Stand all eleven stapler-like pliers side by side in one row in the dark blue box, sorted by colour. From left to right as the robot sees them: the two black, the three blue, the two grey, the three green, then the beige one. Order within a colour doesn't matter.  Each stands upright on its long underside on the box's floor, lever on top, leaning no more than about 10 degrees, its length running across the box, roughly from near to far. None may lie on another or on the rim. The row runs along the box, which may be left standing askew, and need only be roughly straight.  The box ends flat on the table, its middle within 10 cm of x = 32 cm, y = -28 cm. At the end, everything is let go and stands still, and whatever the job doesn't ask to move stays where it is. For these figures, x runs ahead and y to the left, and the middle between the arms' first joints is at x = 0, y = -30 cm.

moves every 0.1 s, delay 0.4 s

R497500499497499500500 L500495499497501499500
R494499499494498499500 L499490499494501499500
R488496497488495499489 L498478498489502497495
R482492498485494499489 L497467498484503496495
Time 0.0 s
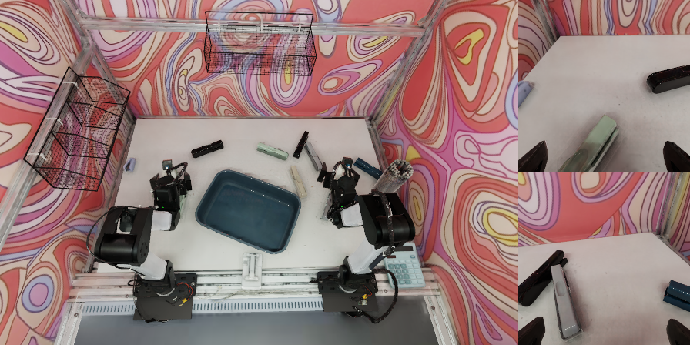C558 R584721394513521597599505485095 L423727384478537590598510520096

R476492498480491498486 L496467493478504495492
R473500496475490497491 L497476487471505494495
R474509491471490497487 L499487480465506493493
R474514487469490496492 L500491476463506493500
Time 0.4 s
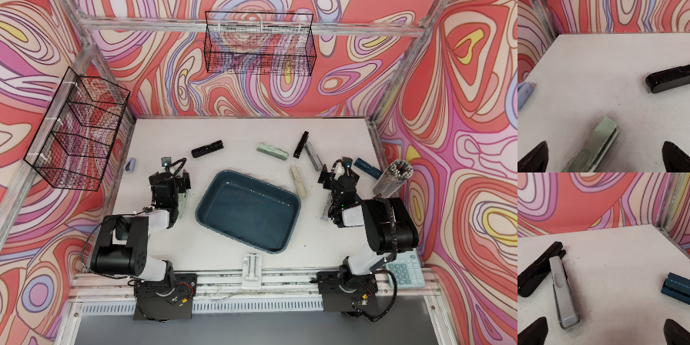C558 R583721392513528595599503486088 L423721384479542588598510518093

R475515485468489496489 L500490473463506493493
R475512484469489496493 L500491472463507493495
R476509484470489497490 L494501463463507493485
R475511483470489497493 L488507453465507494487
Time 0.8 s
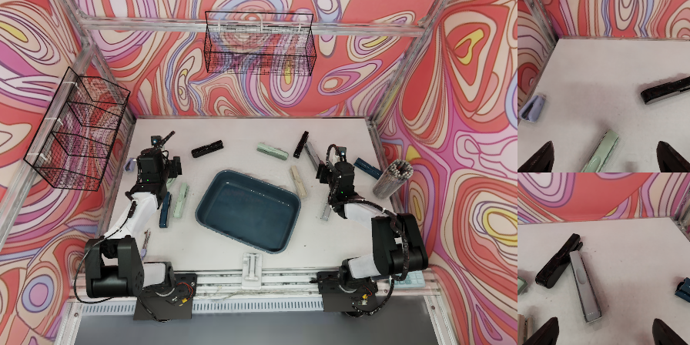C558 R576717393505545589600500494071 L421704387484556581599507514084

R475516482468489496491 L487514451470506495487
R474517480468489496494 L490514455476506495494
R473517479469489496494 L498512469484505496500
R473515478471490497500 L502508481490504497500
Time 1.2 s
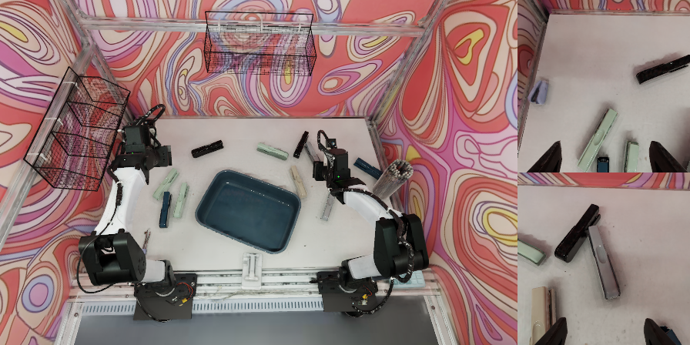C558 R568716392499566575600497504058 L419695383492577564600504508069

R481513480477492497500 L504504490495503498500
R484512481480494498500 L502501495497502499500
R486510483483495498500 L501500497
R485507488486495499500 L501499497
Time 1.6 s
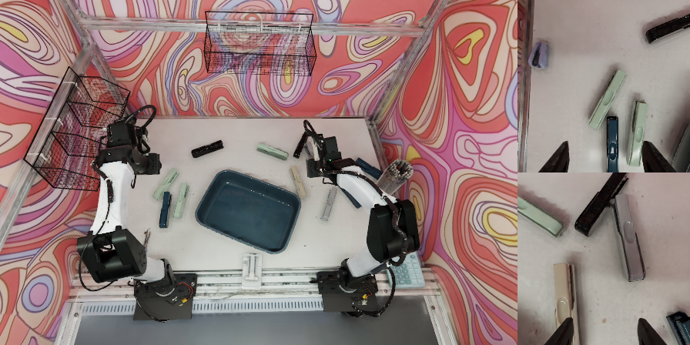C558 R560719390495584554599496515049 L414698373496588547600501505060

R485505490488495499500 L501499498
R487504491490496499500 L501499498
R488504492490496499500
R489504492491497499500
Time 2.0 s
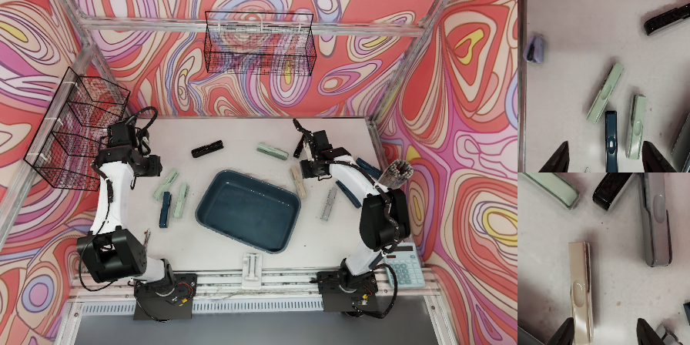C558 R555722387494592538598497521048 L415698371498589545600501504060

R489504492491497500500
R491503492493497500500
R493501494494498500500
R495501495496499500500
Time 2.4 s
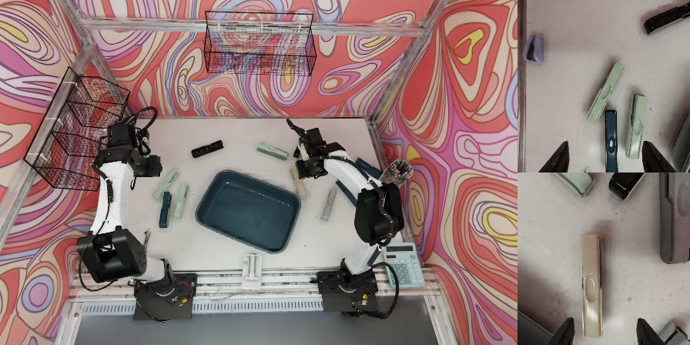C558 R552724385494595530597498525048 L415698371498590544600501504060

R495500497497499500500
R495500497
R496500497
R496500497
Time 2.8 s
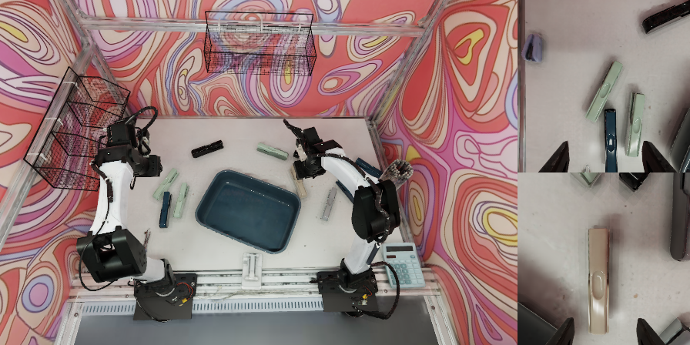C558 R550724384494597525596499526048 L415698371498590544600500503060

R496500498
R496500498
R496500498
R496500498
R496500498
R496500498
R498500498
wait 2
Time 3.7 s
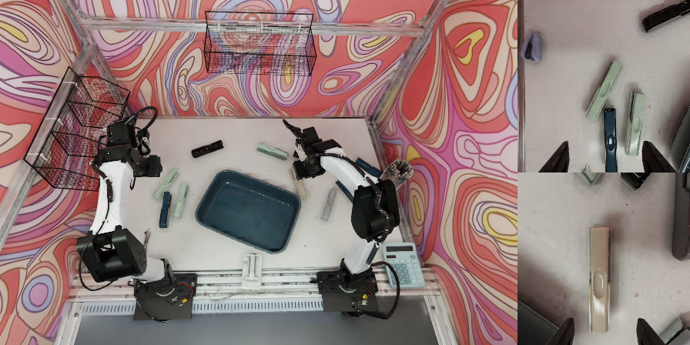C558 R550724384494597524596499527048 L415698371499590543600500503060

hold
hold
hold
R499508502499500500500 L503507499498501500500
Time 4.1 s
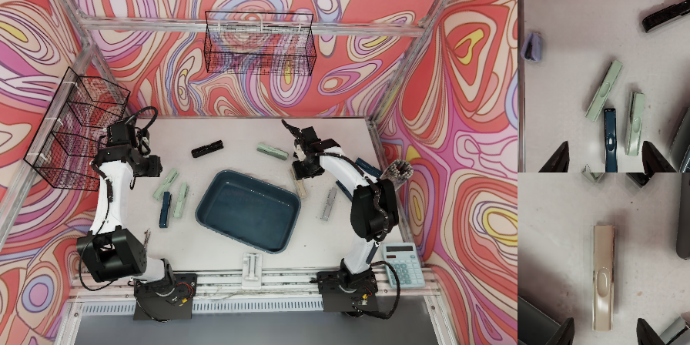C558 R549725383494597523596499528048 L415698371499590543600500503060

R498517503497500499500 L507514497496502500500
R497526504496500499500 L513527493492503500488
R497530506496500499500 L519538489489504500488
R496525507498500500500 L520540488488504501494
R496522507499500500500 L520541489488504501491
R497521507 L518540489489503502491
R497521506500500500500 L519542488489502502495
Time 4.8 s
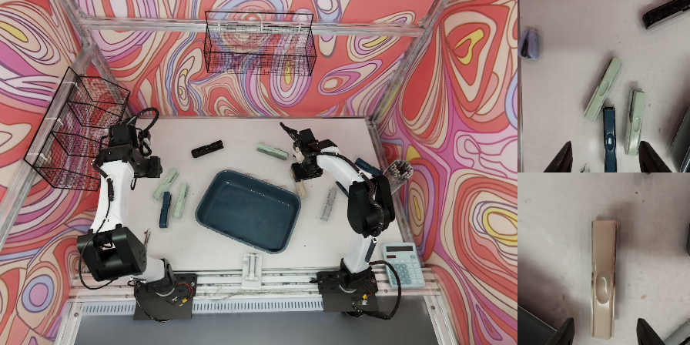C558 R549730383496598518596499528048 L417701370500591540600500501052

R498522504 L520544487489502502500
R499523502 L519544487490502502500
R499520500 L516538489492501502500
R500515499 L513532491493500502500
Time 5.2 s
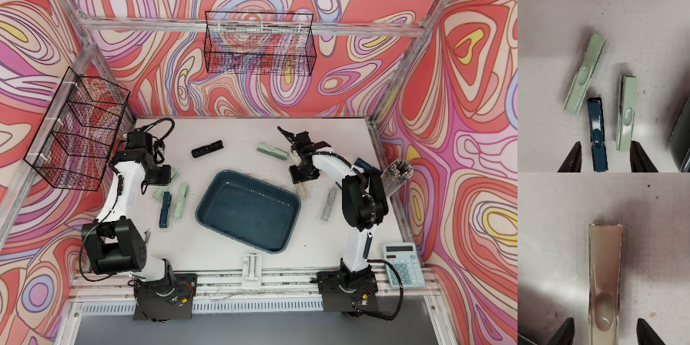C558 R548737385496599515596499528048 L424713367503596529600499495041

R500510498 L510527492495500502500
R500507498500500500461 L506519493497499502500
R500507497499500500461 L503513493497499502500
R501508496499500500480 L502508494
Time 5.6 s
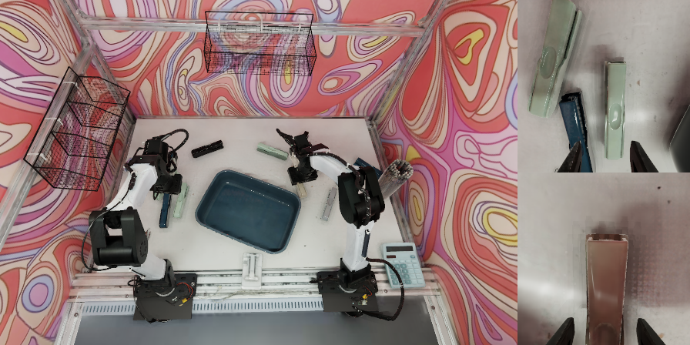C558 R548742386496599515596499528048 L430725364503598519600498491041

R501507496499500500485 L501507494
R501508496499500500485 L502507494
R501507496499500500485 L501507493
R501507496 L501507493
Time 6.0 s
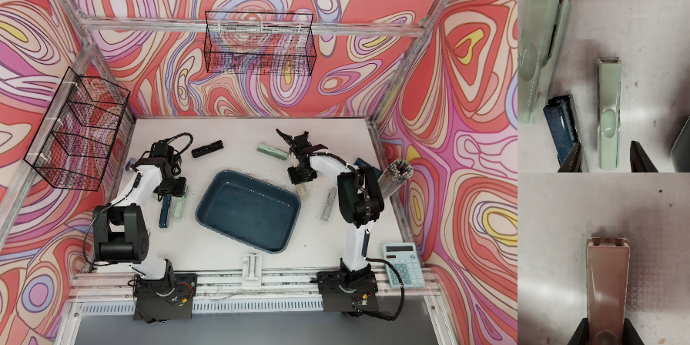C558 R548742387496599516596499528025 L431729363503598517600498492041

R501507496 L502506493
R501499496 L502506493
R501491496 L501506493
R501476496499503500490 L501506493
R501461496499506500490 L501506493
R501454498500507500490 L501506493
R500447497501510500490 L501506493
R501443493501512500490 L501506493
R502441490501514500490 L501505494
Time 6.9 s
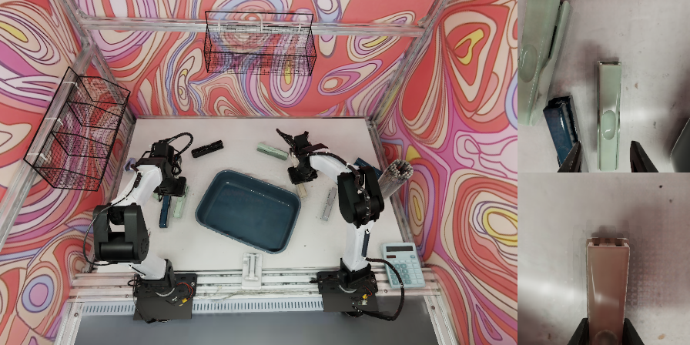C558 R548741386497599514596500527025 L431729364503598518600499492041

R499446479501516499490 L500504496
R497452469500518498490 L500502498
R496459464500518498490 L500501498
R494469461501518498490
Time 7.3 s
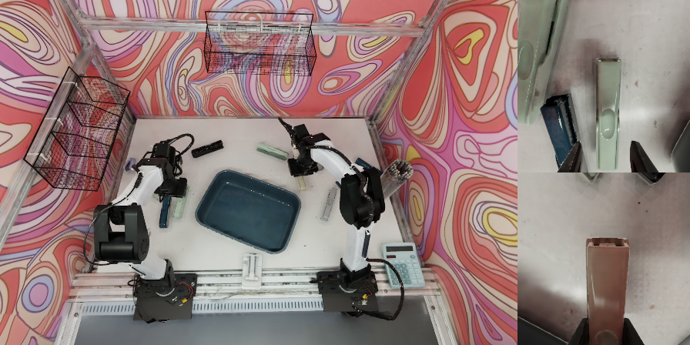C558 R546729387496599514598501519025 L432730363502599516600500492041

R494477459502518498490
R493485456502518498490
R493491454501518498490
R493493456501519498490
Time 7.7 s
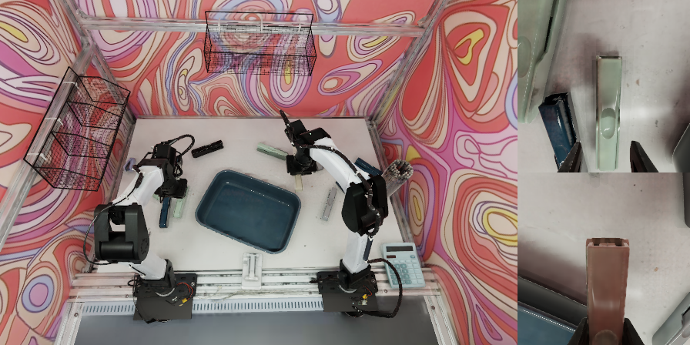C558 R542717379498599513600501505025 L432730362501599516600500492041

R494494458502519498490
R494498458503519498490
R494502459503519498490
R495505461503518498490
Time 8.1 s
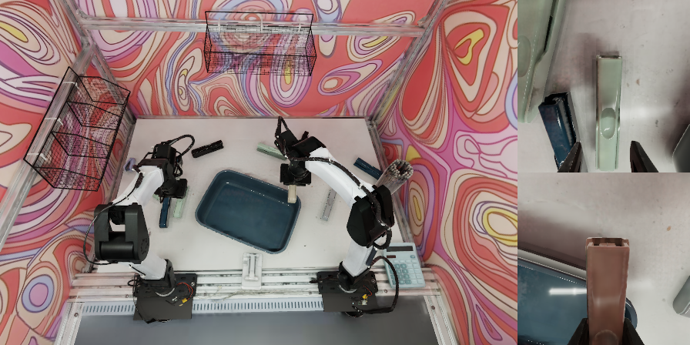C558 R536714366500599513600501492025 L432730362501599515600500492041

R500502477504515498490
R502505484504513499490
R502507488505511499490
R502510487505509499490
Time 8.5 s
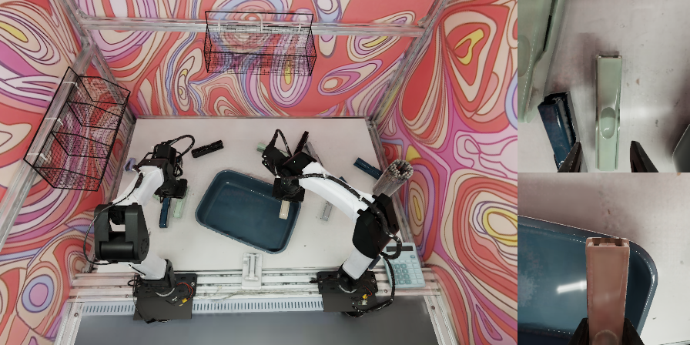C558 R531716351503599512598499479025 L432730362501599515600500492041

R500508488505507499490
R500505492506506500490
R502501497506506500490
R504500499506504500490
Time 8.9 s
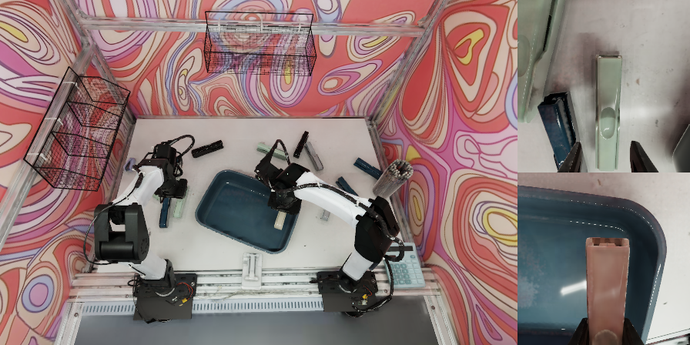C558 R529720344506599510595497469025 L432730362501599515600500492041

R505500500505504500490
R505501499505503500490
R505502499505502499490
R504502498505502499490
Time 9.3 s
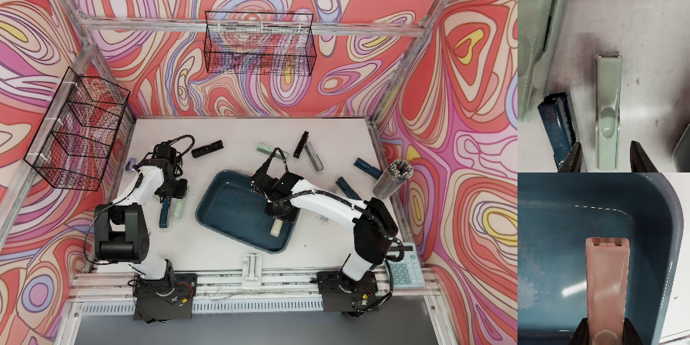C558 R527724340506599511594498466025 L432730362501599515600500492041

R505500500505502499490
R506498501505502499490
R507496503504502499490
R507496503504501499490
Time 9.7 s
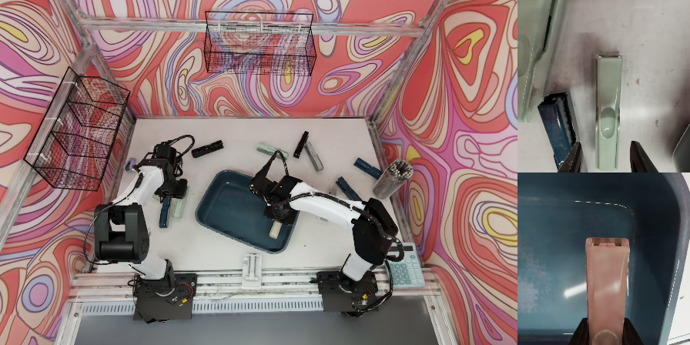C558 R526726339506599511593498464025 L432730362501599515600500492041

R507495503504501499490
R507495503504501499490
R508495502504501499490
R508495502504501499490
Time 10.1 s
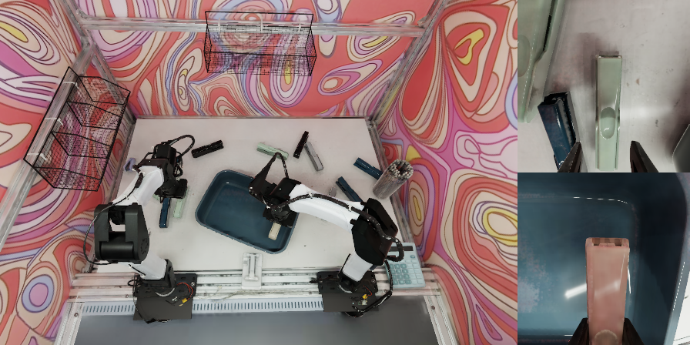C558 R526727338506599511593499463025 L432730362501599515600500492041

R508495502504501499490
R507495502504501499490
R507495503504501499490
R506495503503501499490
R506496502503500498490
R506496502503500499490
R506497502503500499490
R506497502
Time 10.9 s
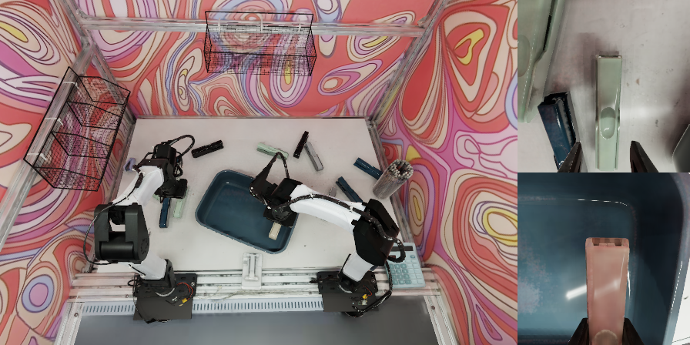C558 R526727338506599513593499463025 L432730362501599515600500492041

R505497502
R505496502
R505496502
R505496502
R505496502
R505496502
R504497502
R503499501
R502500501
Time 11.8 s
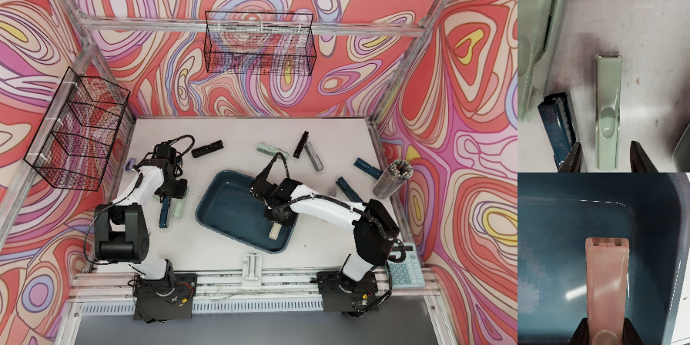C558 R527727338506599513593499463025 L432730362501599515600500492041

R502501500
hold
hold
hold
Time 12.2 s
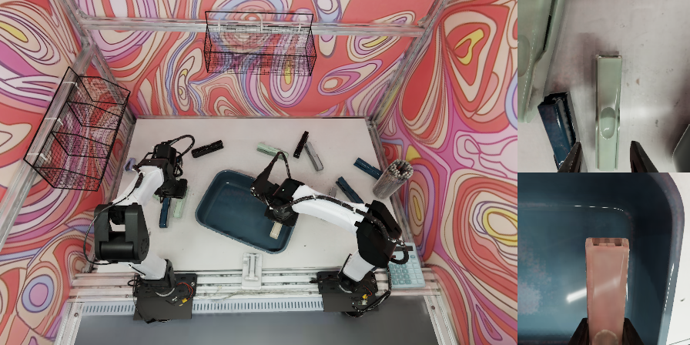C558 R527726339506599515593500462025 L432730362501599515600500492041

hold
R501507500
R500514500
R500522500
R498527501
R497530502
R495532503
R495530504
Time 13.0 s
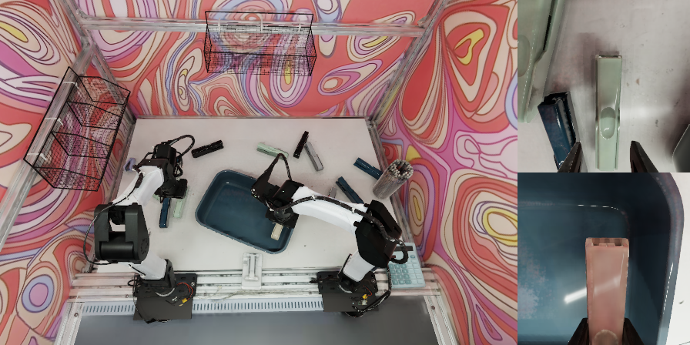C558 R529728338507599515593499462025 L432730362501599515600500492041

R495526504
R495522503
R495520503
R497515502
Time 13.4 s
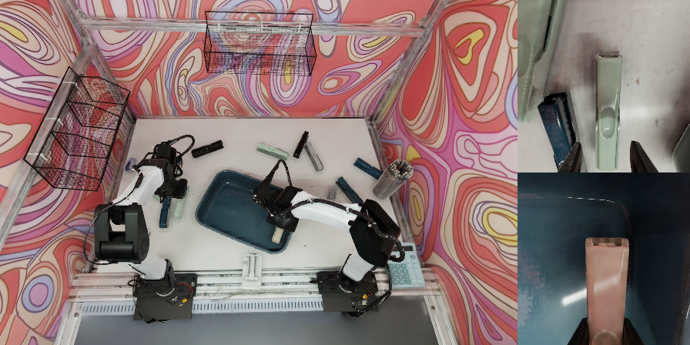C558 R529736337507599515593499462025 L432730362501599515600500492041

R498511501
R499508501499500499514
R500508500499500498508
R500508500499500498506
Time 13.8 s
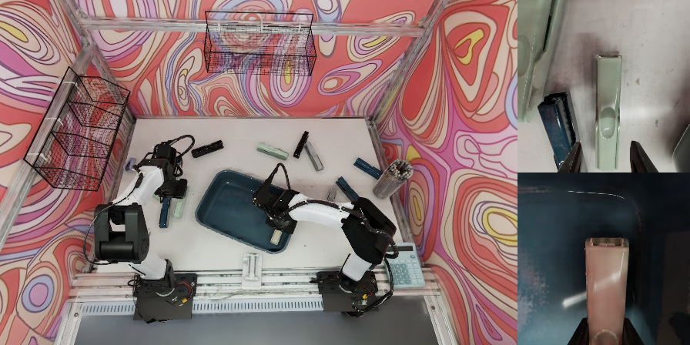C558 R529741338506599516593500462025 L432730362501599515600500492041

R500508499
R501508499498500498500
R501508498498500498500
R501508498498500498500
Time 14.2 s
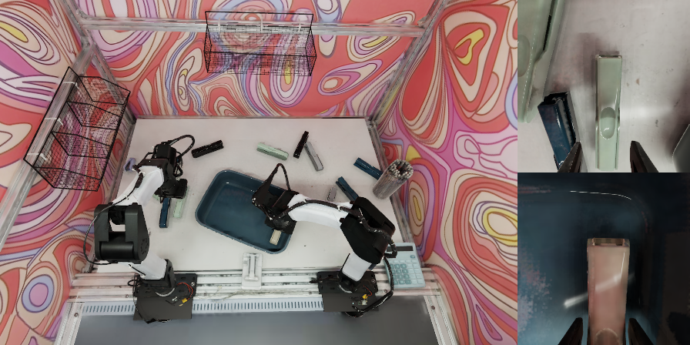C558 R528742339505599516593501462034 L432730362501599515600500492041

R501508498498500498500 L500506500
R501508498498500498500 L501512499
R501508498498500498500 L501521498500501500500
R501507498 L502527501501502500500
R500495499 L502527505502502500500
R500484499 L502527508503502500500
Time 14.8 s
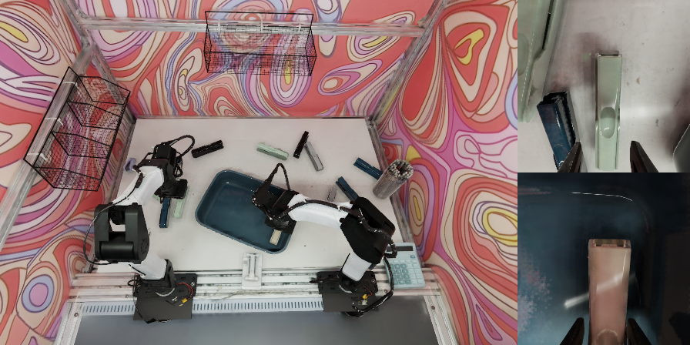C558 R528742339505598516593501462033 L432731361501599515600500492041

R499469500 L502524510503502500500
R497456501 L501521510503501500500
R497453507502497502500 L501514510
R500458510502494502500 L500509508
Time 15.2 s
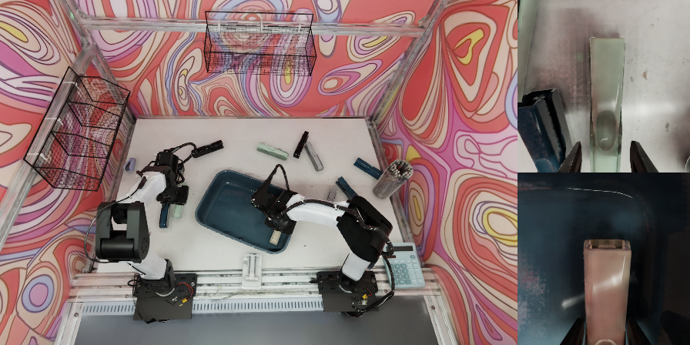C558 R528743338507599515593499462033 L432739359501599513600500492041

R504467519503487501500 L500505507502501500468
R506471527505481500500 L500505505501501500468
R504470536507477502500 L500505503500501500484
R501467540509473503500 L500505503500501500485
